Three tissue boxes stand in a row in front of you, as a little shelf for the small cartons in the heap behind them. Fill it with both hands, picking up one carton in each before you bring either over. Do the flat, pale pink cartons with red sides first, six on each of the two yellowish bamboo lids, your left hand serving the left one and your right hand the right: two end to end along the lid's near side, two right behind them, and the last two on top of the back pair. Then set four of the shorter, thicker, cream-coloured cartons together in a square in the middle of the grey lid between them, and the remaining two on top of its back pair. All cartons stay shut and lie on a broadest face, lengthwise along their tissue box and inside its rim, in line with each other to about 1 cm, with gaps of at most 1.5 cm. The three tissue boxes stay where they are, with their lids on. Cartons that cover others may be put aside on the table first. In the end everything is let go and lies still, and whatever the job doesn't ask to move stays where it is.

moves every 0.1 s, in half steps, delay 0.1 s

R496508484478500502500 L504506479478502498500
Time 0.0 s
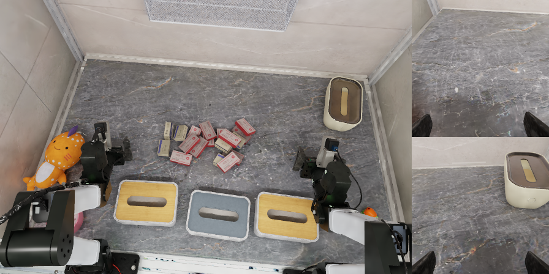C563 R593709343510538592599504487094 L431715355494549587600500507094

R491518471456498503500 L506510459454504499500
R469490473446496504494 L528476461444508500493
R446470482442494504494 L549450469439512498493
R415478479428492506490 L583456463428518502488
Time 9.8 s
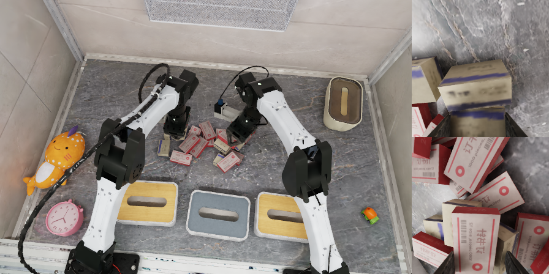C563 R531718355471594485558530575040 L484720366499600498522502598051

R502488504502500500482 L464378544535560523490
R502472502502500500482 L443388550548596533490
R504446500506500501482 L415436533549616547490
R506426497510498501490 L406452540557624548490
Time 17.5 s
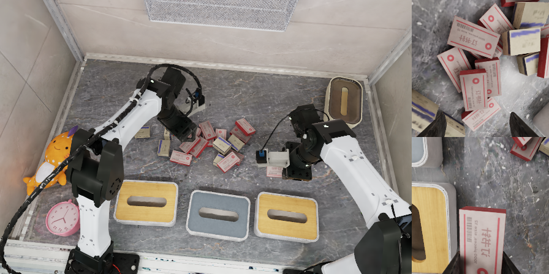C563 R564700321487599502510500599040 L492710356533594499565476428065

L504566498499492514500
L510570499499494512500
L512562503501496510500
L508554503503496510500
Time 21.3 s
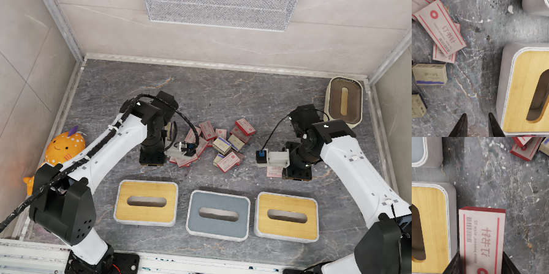C563 R564700321487599502510500599040 L472703331500600498501498400023

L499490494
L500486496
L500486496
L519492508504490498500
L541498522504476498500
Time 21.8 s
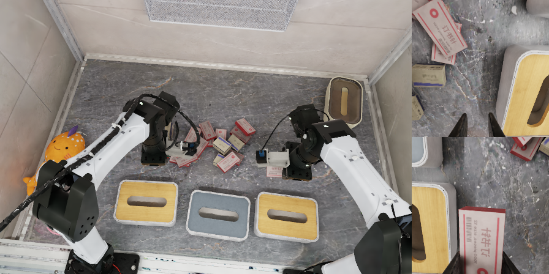C563 R564700321487599502510500599040 L472704331500600497502497400023

L573508543506450497540
L595518562506426499540
L589522561506426499534
L574518553504432500514
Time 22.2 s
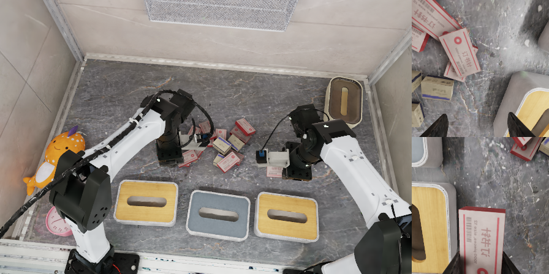C563 R564700321487599502510500599040 L485707337500600499525499403068

L540504534504452500507
L518496522504470500500
L503494510502484500500
L503494508502490500500
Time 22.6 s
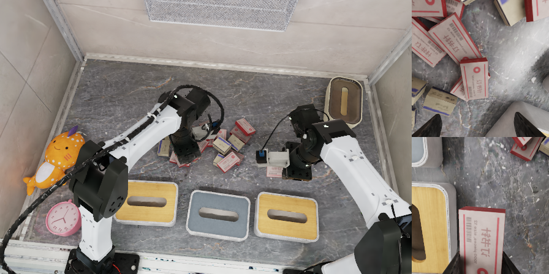C563 R564700321487599502510500599040 L490708340501600501542500409075

L503494508
L503494508
L501496506
hold
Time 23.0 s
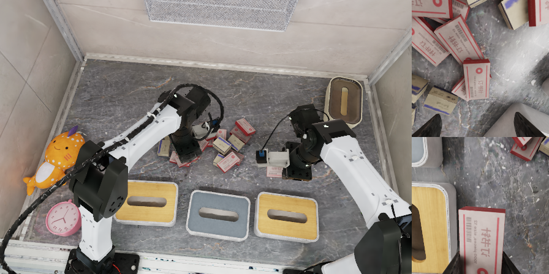C563 R564700321487599502510500599040 L491707341501600502545501410075

hold
hold
hold
hold
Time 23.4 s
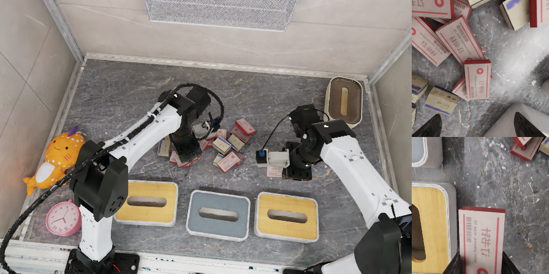C563 R564700321487599502510500599040 L491708341501600502545501411075

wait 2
L500504500502502500491
L502508502506502497491
L502532502504502498494
L500554500502502500500
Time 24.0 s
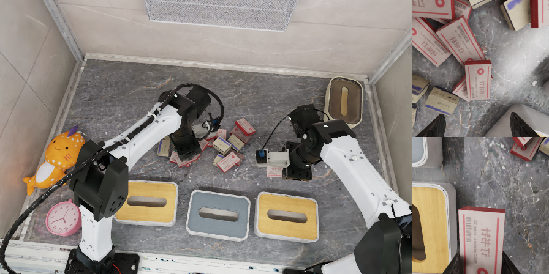C563 R564700321487599502510500599040 L491709342501600502545502411066

L500562498
L502564502500502500500
L504560504
L505552506
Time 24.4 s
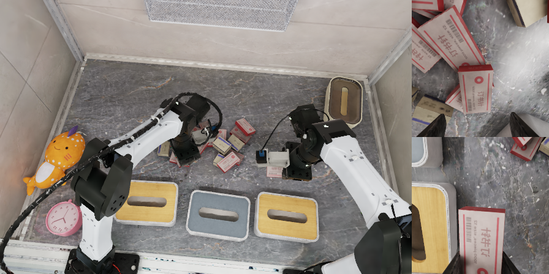C563 R564700321487599502510500599040 L490718341500600501545501411066

L504538504
L502526502
L502518500
L500516498
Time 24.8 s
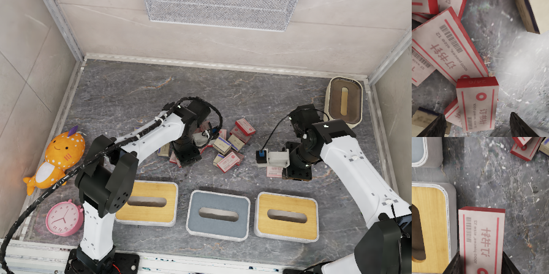C563 R564700321487599502510500599040 L491721342500600502545502411066

L498514496
L497514494
L497514494
L495514492
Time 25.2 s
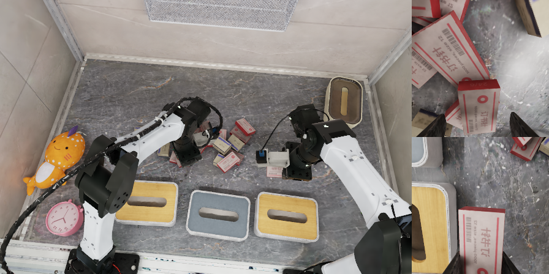C563 R564700321487599502510500599040 L491722342501600502545502411066

L497510494498502500486
L500506498498502500486
L500502500500502500463
L500500500500502500469
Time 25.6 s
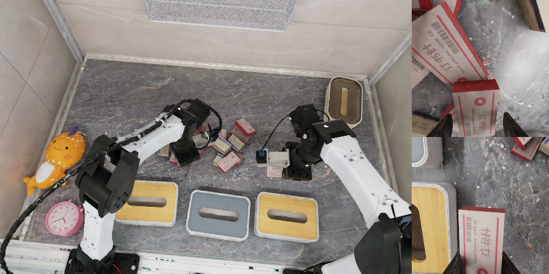C563 R564700321487599502510500599040 L490723341500600501544501410038

L495480490496500502484
L488462481490500505485
L486418485496512502485
L492376499504522496485
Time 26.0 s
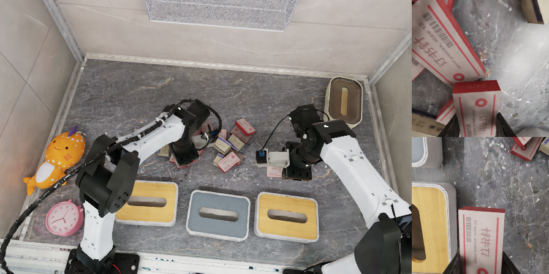C563 R564700321487599502510500599040 L489721340498600498543499410037

L451368475507556493490
L410370443507584493490
L383398422502588498490
L387428421498582500490
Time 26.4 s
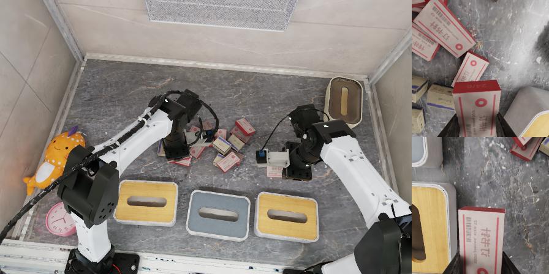C563 R564700321487599502510500599040 L479704335501600503514503401037

L434464447496558500490
L468482467496538500490
L494488485498520498490
L499488488500510496490
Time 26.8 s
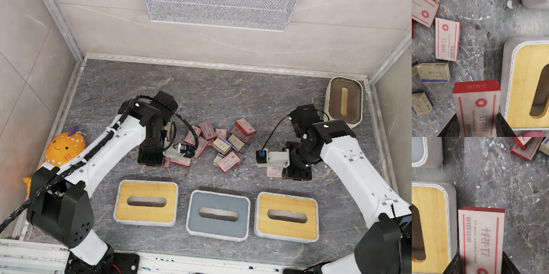C563 R564700321487599502510500599040 L471701330500600502491502400037

L499488488500506496490
L499488488
L501486490
L501486492
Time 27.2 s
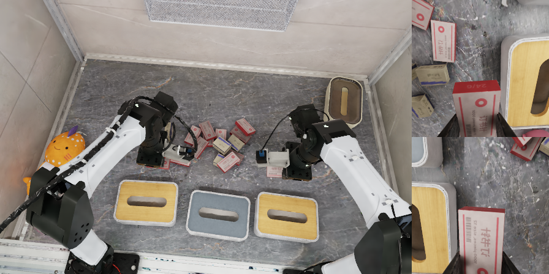C563 R564700321487599502510500599040 L471700330501600502488502401037

L499492494
hold
hold
hold
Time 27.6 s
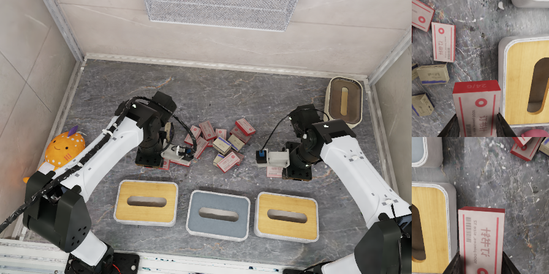C563 R564700321487599502510500599040 L471699329502600501488502401037

hold
R496500480498500502490 L500494480
R494500458494502505490 L500488458502500498490
R490496421489504511490 L500488422502498500490
R485484393486506518490 L505488397502496502490
